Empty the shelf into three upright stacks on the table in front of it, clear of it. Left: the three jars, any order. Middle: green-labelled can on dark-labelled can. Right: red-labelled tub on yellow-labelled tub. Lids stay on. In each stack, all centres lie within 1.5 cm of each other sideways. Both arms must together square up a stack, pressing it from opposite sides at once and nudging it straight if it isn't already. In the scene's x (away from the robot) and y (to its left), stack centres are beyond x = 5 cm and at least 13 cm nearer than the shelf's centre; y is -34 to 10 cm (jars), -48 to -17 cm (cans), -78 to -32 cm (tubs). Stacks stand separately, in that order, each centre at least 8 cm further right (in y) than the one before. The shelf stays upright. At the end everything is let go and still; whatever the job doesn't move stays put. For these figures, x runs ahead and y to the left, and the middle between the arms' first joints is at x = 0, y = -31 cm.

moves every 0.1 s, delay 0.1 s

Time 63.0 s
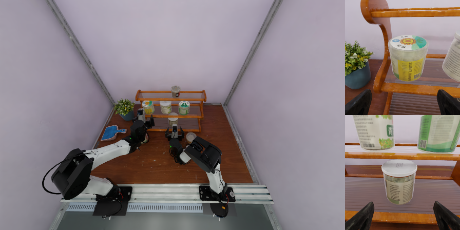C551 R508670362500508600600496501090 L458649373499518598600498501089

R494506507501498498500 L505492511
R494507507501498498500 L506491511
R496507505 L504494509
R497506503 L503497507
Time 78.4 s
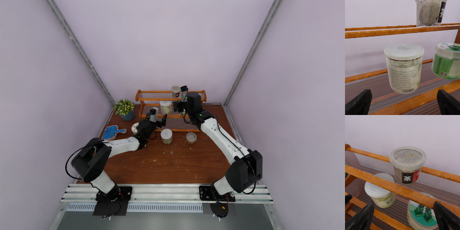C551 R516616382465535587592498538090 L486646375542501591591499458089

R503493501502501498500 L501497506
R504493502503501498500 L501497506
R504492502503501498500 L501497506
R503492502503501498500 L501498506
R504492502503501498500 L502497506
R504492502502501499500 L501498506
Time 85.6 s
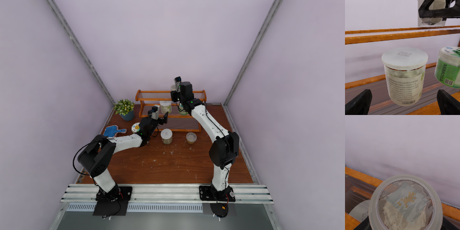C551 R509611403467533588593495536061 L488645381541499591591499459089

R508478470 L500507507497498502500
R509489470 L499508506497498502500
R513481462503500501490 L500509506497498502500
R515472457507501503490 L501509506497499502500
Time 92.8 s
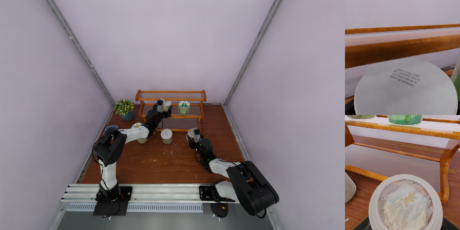C551 R539673350472534590595495532061 L494646396540500592592499460089

R499497499501500500504
R499497499501500500531 L500502500500500500485
R500497500501500500530 L500502500500500500485
R500496500501500501519 L500502500500500500491
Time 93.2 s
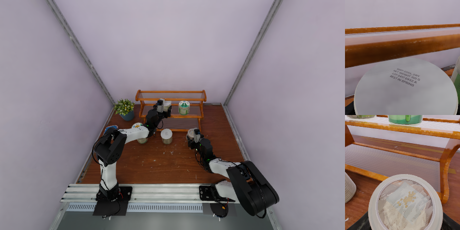C551 R539673350472535589595495532090 L494646396540500591591499460081

R500496500 L500502500500500500494
R499496500 L500502500500500500494
R499496500 L500501500500500500494
R503500489500500500500 L500502500500500500504
R506505479498500499500
R509506471497500499500 L500487499502500499500
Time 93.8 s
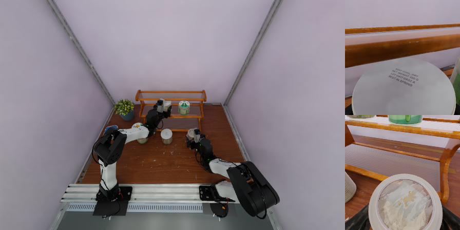C551 R540673348472534590595495532090 L494646396540500591591499460081

R511509469496500498500 L500471497504500497500
R509511476496501498500 L500467497504500497500
R508510478496501498500 L500453495506500496500
R508509479496502498500 L499439492509500494500
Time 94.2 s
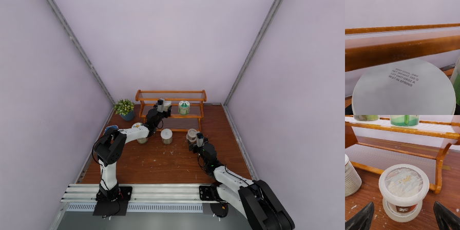C551 R542672341472534590595495532090 L494646396540502591591500460081

R507506482498502498500 L499435491510500493500
R505494489501502500500 L494436478511499492500
R503486494502503500500 L489440465512499492500
R502478499505504501500 L482448453512499492500
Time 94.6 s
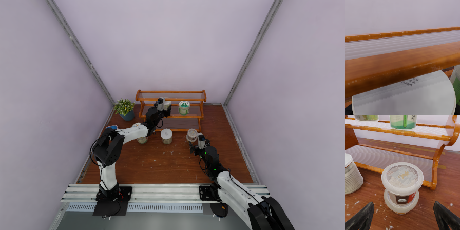C551 R544669338473532591595495530090 L493643394540503592592500460081

R500471504507505502500 L481456448511499492500
R500477506505504502500 L486458461511499492500
R497474512506505503500 L491458461512501492500
R495469517508505504500 L493459458512502491500
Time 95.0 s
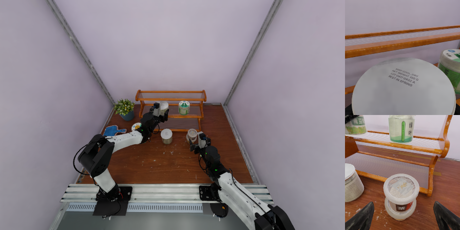C551 R544661339476526593596494527090 L489643382541504591591500459080

R494472515508504504500 L495460462511502492500
R494470519509505505500 L500458460512503490500
R493469520510505505500 L503457458513505489500
R491465523511505506500 L502462455513505490500
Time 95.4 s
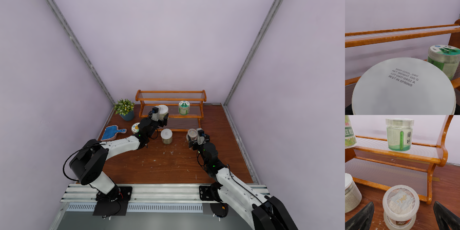C551 R542658343478524595597493524090 L490643372544503589590500455080

R490466525511505506500 L505472457512506490500
R489469525510505506500 L507479461511506491500
R489472526509505505500 L508486463509506491500
R488475527509504505500 L507492466508505492500
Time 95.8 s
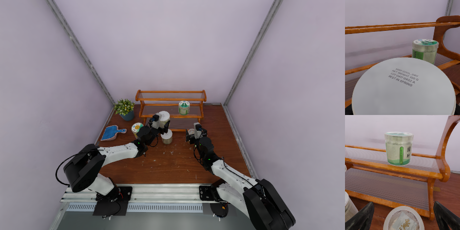C551 R537652352481518597598493520090 L494649359552504585585500448080

R487477527508504504500 L507494470509504492500
R487480526507503504500 L505496476509503492500
R490482517507502503500 L503490484508502491500
R492482517507503503500 L499492491508500492500
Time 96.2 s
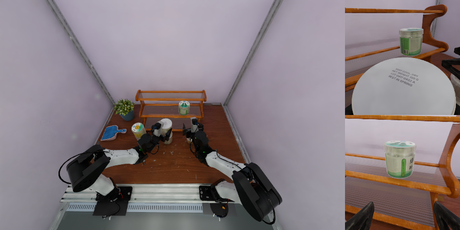C551 R534649360484514598598494517090 L497657351557505582582500443080

R491483517506503503500 L497488494509499491500
R490483519506503503500 L497489495509499491500
R491484516506502503500 L496490495508499492500
R493486512506502502500 L497492496505499495500
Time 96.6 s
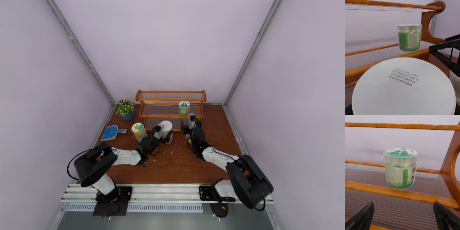C551 R531647366486512598599494515090 L497659351557500582582499443080

R494487510505502502500 L497494497503499497500
R494487509505501502500 L498496498
R495488508505501502500 L498498499501499499500
R495489508505501501500 L498500500
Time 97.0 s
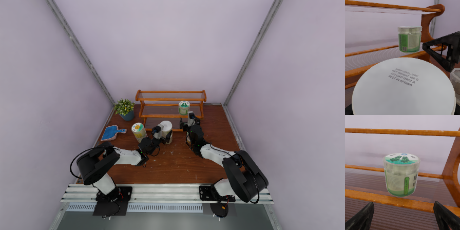C551 R530645369487509599599495514090 L497659351557499582582499443080

R495490508504501501500 L499501500500499501500
R496489507504501501500 L499502500
R497490504504501501500 L500502499
R498492502503501501500 L500502499
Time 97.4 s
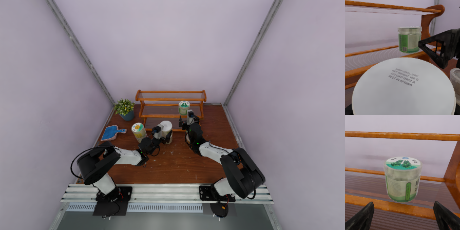C551 R529644370487508599599495514090 L497659351557499582582499443080

R498494501503501501500 L500502499
R498494501503501501500 L500502499
R498494501 L500502499
R498494501 L500502499
R498493500 L499502500
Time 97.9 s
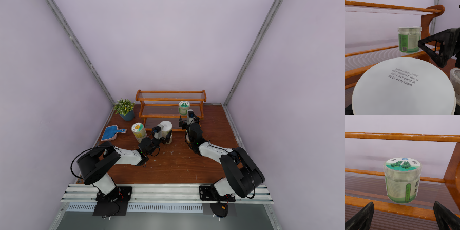C551 R529644371487508599599495513090 L497659351557499582582499443080

R498494500 L499502500
R498494500 L498502501
R498494500 L498502500
R498494500 L498502501
R498494501 L499502500
R498495500 L498502500
R497496500 L499502500
R498496500 L498502501
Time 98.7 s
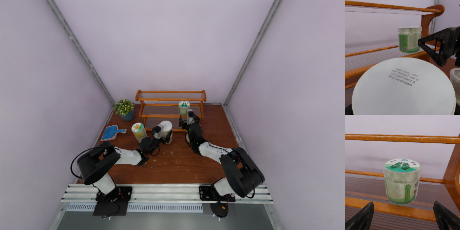C551 R530643371488507599599495513090 L497659351557499582582499443080

R497496500 L498502500
R497496500 L498502501
R498496500 L498502500
R498496500 L498502500
R498496500 L499502500
R498496500 L498502500
R498496500 L498502501
R498496500 L498502501
R498497500 L499502500
L499502500
L498502500
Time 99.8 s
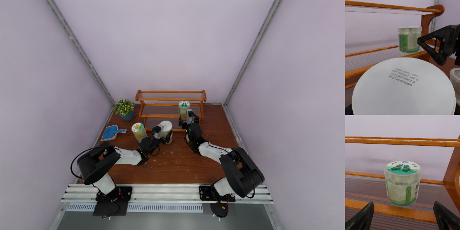C551 R529642370488505599599495513090 L497659351557499582582499443080

L498502501
L498502500
R498502512 L498502500499499501514
R496503524500499500500 L498502500499499501510
R496507531499499499500 L495489493502500498508
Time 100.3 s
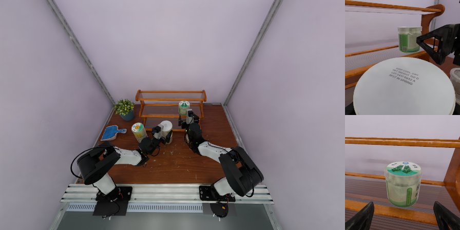C551 R528643373488505599599496513090 L496659351557500582582499443089

R498509531 L493475486505500494500
R500506521 L492472486506500494500
R499504521 L488473480505500494500
R498502521 L486478478504500495500
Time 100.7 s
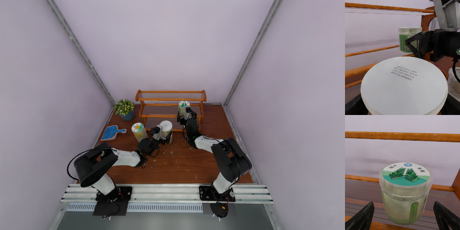C551 R526645382488506599599495512090 L495656348557497582582499443089

R499502520 L486486479503500497500
R500503515 L488490482502500498500
R500503510 L489494485501500499500
R500502509 L489496486
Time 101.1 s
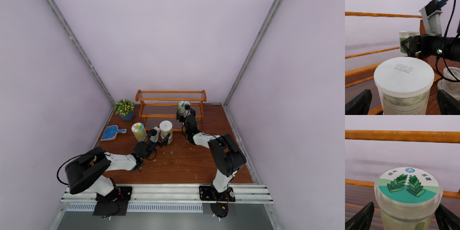C551 R525645387488505599599495513090 L492656343556498582582499443089

R501503509 L491496487500500500500
R501504508 L492497489
R501505507498500500500 L493498489
R501506507 L492500489500500500500
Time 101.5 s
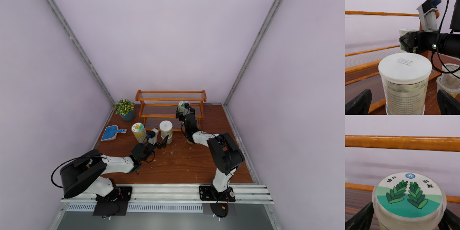C551 R525644390488504599599496512090 L490656341556499583583499444089

R501507507 L492500489499500501500
R502508505 L494495491
R503508503 L496493493
R503508502 L497496495
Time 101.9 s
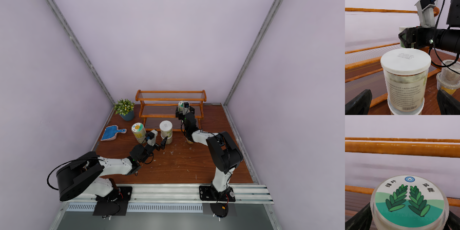C551 R524643391488503599599496512090 L488657339556500583583500444089

R503508502 L497498495
R503508502 L497497495
R503509502 L497497495
R503508502 L497496495
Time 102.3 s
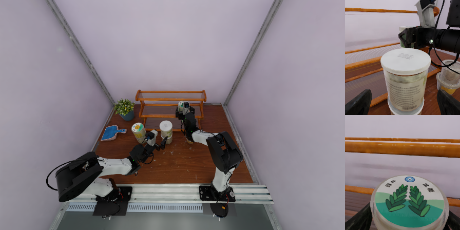C551 R524643391488504599599496512090 L488657339556501583583500444089

R503508502 L497496495
R503507502 L497496495
R503506502 L497496495
R502506501 L497495495
R502505501 L497495495
R502505501 L497495495
R502505501 L497495495
R502505501 L497495495
R502505501 L497495495
R502504501 L497495495
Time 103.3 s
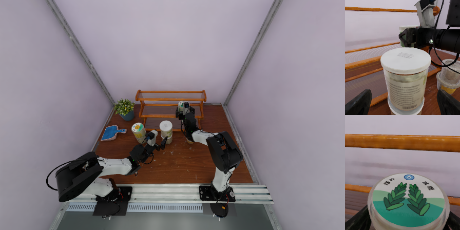C551 R525644391488505599599495512090 L488658339556501583583500444089

R501503501 L498495496
R500502500 L499496498
hold
hold
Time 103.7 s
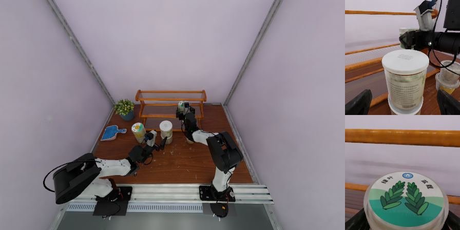C551 R525645391488506599599495512090 L488656338556500583583500444089

hold
R500501500501500500485 L489505500496497497500
R500501500501500500485 L479509500493494495500
R500501500501500500492 L471508496490493491500
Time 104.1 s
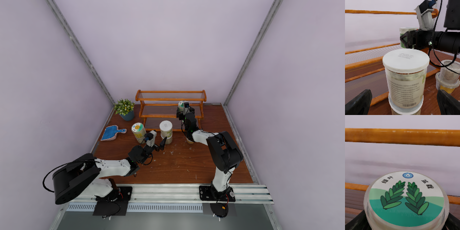C551 R525645391488506599599495512082 L486657337555501583583498445089

R500501500500500500494 L470504494488493488500
R500486499502500501494 L469502494488493486500
R499472497504500502494 L470503494487493485500
R499459496505500503504 L471508493486494486500
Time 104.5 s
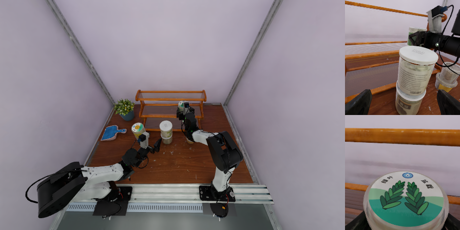C551 R525645392488506599599495512082 L477655334551501586585483450089

R499446494507500504500 L472511493485495486500
R503449480507501504500 L473511493485496485500
R505457466506501504500 L474512493485497485500
R505472454505500503500 L477512494485498486500
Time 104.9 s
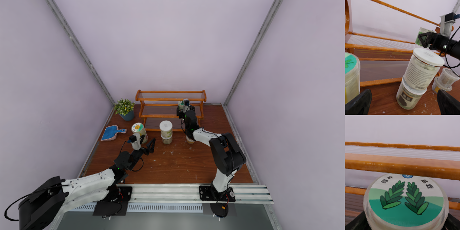C551 R526637389488505599599495512082 L467654331546502589583464458089

R502487448502500502500 L479512494486499486500
R501493459 L486513496487500490500
R494487463502498502500 L487514497487501489500
R488481464502496502500 L486513497487502488500
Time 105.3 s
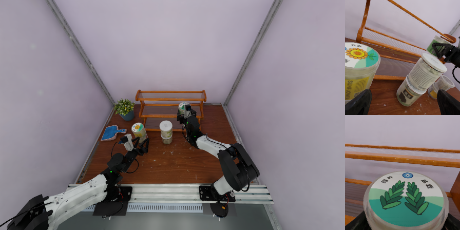C551 R525637376486507599599495515082 L460653330543502590578450464089

R480472465503494502500 L484510498489503486500
R474464469504493503500 L486507499490503486500
R475464476504494503500 L491507499490505488500
R470468482503495503500 L493506500491505488500
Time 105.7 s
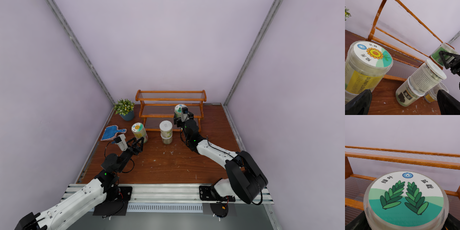C551 R517633368478507597597495523082 L453652330542501591572438468089

R466468486503495503500 L492503500492505488500
R461469487503494503500 L491500501493505487500
R473476491503496503500 L496501500495506490500
R473483492502497503500 L496500501495506490500
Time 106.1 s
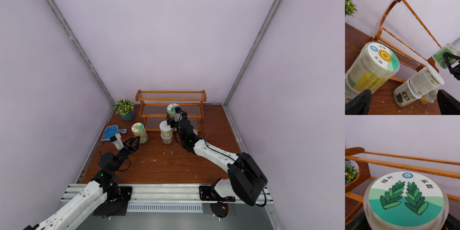C551 R504626364468505595595495532082 L447650332541500591564428471089

R470487491502496502500 L495499503495506490500
R461482489502495503500 L490497506496504488500
R469480490503496504500 L494496504497505490500
R470480490503496504500 L495493504498505490500
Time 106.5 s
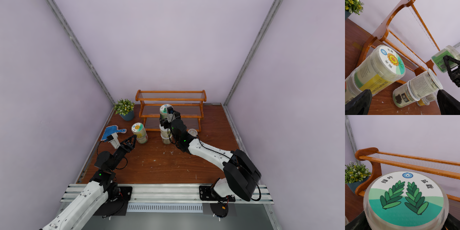C551 R492625361462506592592494538082 L442651333542501591557422475089

R469482491503496504500 L493488505500505489500
R461483490503495504500 L488485507500504488500
R468484490503496504500 L492485505501504490500
R469485490503496504500 L493483505502505490500
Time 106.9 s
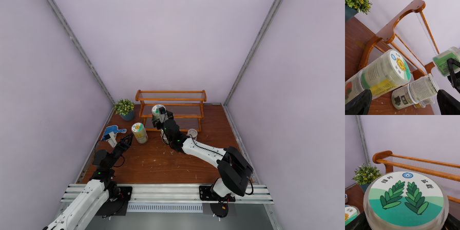C551 R481624359456506590590495544082 L436652336540501591550416479089

R468485490503496504500 L492481506503505489500
R461484489503494504500 L486481509502504489500
R468485489502495504500 L490481507502504491500
R468487489502495504500 L491479507503505491500
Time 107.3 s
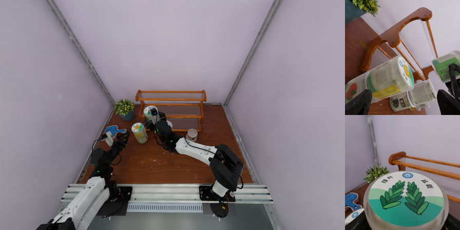C551 R469625357451505587587495550082 L431652338540501592542411483089

R466488489502494504500 L490479508503504491500
R459488488503493504500 L485481510502503490500
R466489488502494504500 L489483508502503492500
R466491488502494504500 L488484509502503491500
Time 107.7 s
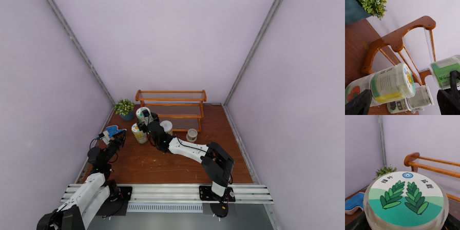C551 R458626354446505584584495555082 L426652340539500592533407486089

R465491488503494505500 L486485510501502491500
R462492488503494506500 L483485512501501491500
R466504487502494504500 L480487513500501489500
R474510488502495504500 L480489512499502489500
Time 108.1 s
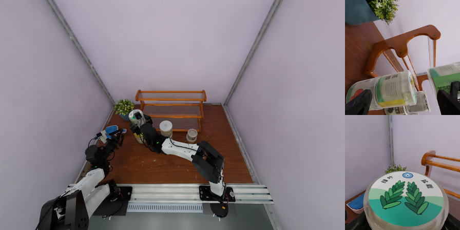C551 R449629353442506581581495559082 L420653343538501593525404491089

R482507491502497504500 L482487511500502490500
R490504495503498506500 L485486510501503491500
R496499497503499507500 L487488510501503491500
R499496498504500507500 L486490509501502491500
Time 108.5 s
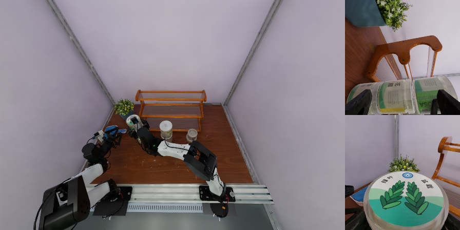C551 R443638352439509579579493561082 L413654346536501593513401496089

R501499498503500506500 L488489508501502493500
R502500498502500505500 L492487506502502495500
R502500499502500504500 L493487506503503496500
R501498500501500503500 L492490507502503495500
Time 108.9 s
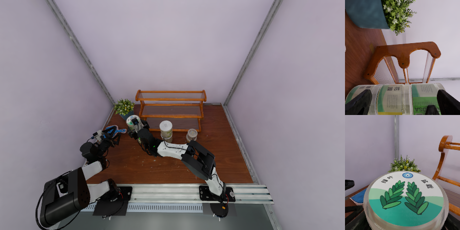C551 R443639352439507579579494561082 L410654347536500593506400498089

R501499500 L490493507501502494500
R500500500500500501500 L490492507501502494500
R500501501 L490490506501502494500
L492490505501502496500
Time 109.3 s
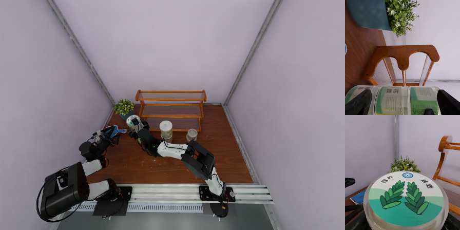C551 R443639352439506579579495561082 L407655349536500593499400500089

L495490504502502497500
L498492504502502499500
L498493503
L497493503
